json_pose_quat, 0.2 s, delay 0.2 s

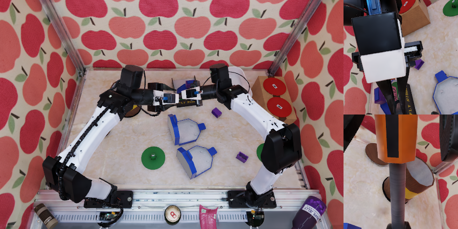R 357 10 274, 7 94 -34, 83 14 55, 9. L 308 37 335, 29 -85 -44, -81 3 -59, 53. Camera -141 50 963, 51 -1 -86, 0 -100 1
{"right": {"position": [0.357, 0.010, 0.274], "rotation": [0.242, -0.402, -0.714, -0.520], "gripper": 0.009}, "left": {"position": [0.308, 0.037, 0.335], "rotation": [0.136, 0.473, -0.703, 0.513], "gripper": 0.053}}

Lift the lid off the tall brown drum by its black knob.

{"right": {"rotation": [0.242, -0.401, -0.714, -0.520], "gripper": 0.000}, "left": {"position": [0.309, 0.037, 0.339], "rotation": [0.134, 0.471, -0.702, 0.517], "gripper": 0.052}}
